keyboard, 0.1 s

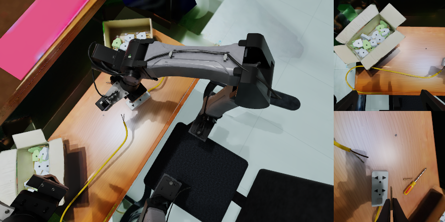R -147 567 183, -34 94 -5, -68 -21 71, 5. L -284 392 -112, -41 88 26, 53 0 85, 92. Camera 698, 0 98 20, 100 0 0

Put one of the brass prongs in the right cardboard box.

R> w9 e1 x3
